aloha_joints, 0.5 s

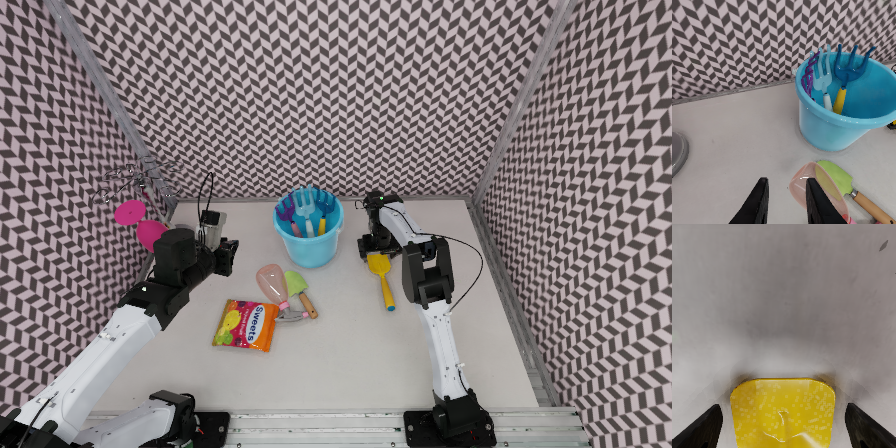R joints 14 145 127 -73 0 7, 472 -184 18, -1 0 -100, 13 -99 0, 86. L joints -14 62 51 -15 1 1, 356 211 259, 86 -24 -46, -27 -96 0, 28. Camera -107 -58 881, 64 1 -77, 0 -100 -1
[-0.245, 1.080, 0.884, -0.258, 0.017, 0.011, 0.30, 0.245, 2.523, 2.224, -1.269, 0.002, 0.118, 0.92]

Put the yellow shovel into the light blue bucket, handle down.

[-0.245, 1.080, 0.884, -0.258, 0.017, 0.011, 0.30, 0.245, 2.534, 2.225, -1.263, 0.000, 0.118, 0.60]
